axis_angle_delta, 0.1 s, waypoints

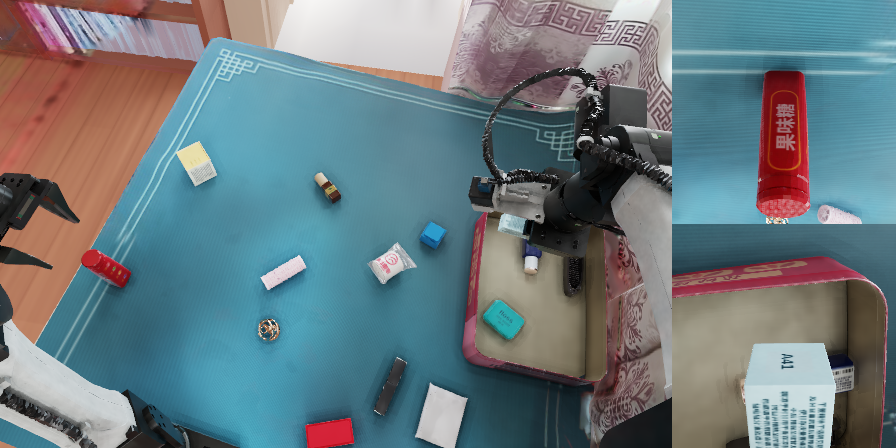R 425 -170 127, 18 3 -98, 98 0 18, 23. L 203 456 131, 2 -37 -93, 100 2 1, 67. Camera 94 18 699, 40 13 -91, 30 -95 0

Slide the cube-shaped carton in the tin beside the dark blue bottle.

right position: 2.6 0.2 -0.6; rotation: -0.28 -0.80 0.53 4.2; gripper: 2.1
left position: 0.0 0.0 0.0; rotation: -0.89 0.04 -0.46 0.5; gripper: 6.8
